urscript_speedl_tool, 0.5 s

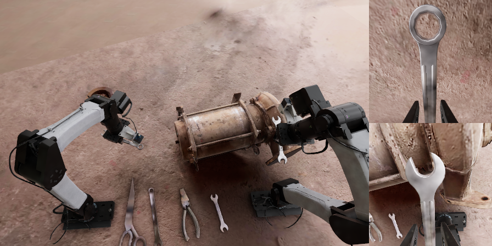R 321 602 287, -7 97 25, 100 7 4, 31. L -280 768 367, -1 100 -4, -38 -4 -92, 29. Camera 864, -1 86 50, 100 1 0

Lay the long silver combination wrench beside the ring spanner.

speedl(in_tool([-0.056, -0.097, 0.003, 0.11, -0.12, -0.07]), a=5) # right
rq_move(255) # right
speedl(in_tool([0.001, 0.002, -0.002, 0.00, 0.00, 0.00]), a=5) # left
rq_move(255) # left
